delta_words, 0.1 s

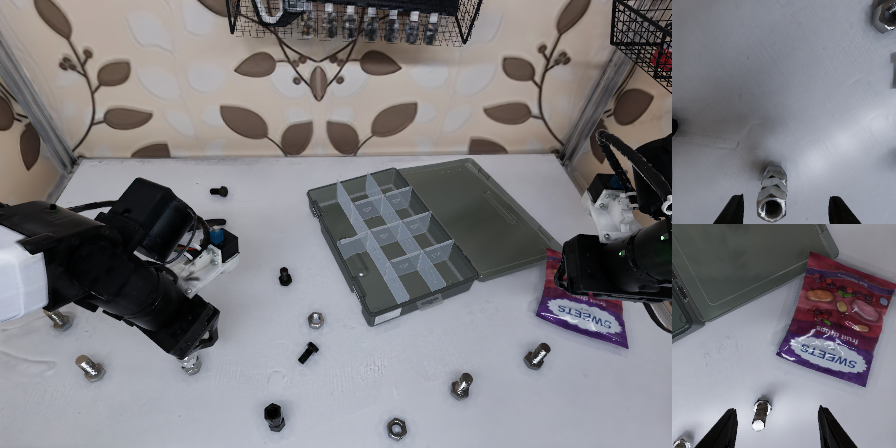R 323 429 295, 5 91 40, 99 0 -11, 50. L -184 479 254, 15 97 21, 82 0 -57, 50. Camera 571, 0 74 68, 100 0 0

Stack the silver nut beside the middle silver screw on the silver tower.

R right 0 tipaway 0 close 1 L right 35 up 3 away 8 tipnear 2 cw 2 tipleft 1 open 1
